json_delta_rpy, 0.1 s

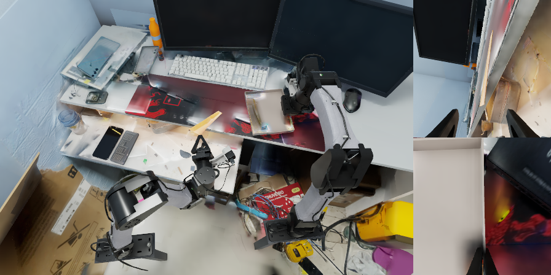R 383 -339 210, 28 0 -96, -2 -100 -1, 2. L 321 -6 155, 100 -3 0, -1 -20 -98, 58. Camera -97 5 936, 49 -3 -87, -10 -99 -2

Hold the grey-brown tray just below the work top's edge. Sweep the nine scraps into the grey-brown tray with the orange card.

{"right": {"position": {"x": -0.1, "y": 0.0, "z": -0.3}, "grip": 0.00}, "left": {"position": {"x": 5.2, "y": 0.4, "z": -1.0}, "rotation": {"roll": 1.0, "pitch": 0.0, "yaw": 0.1}}}
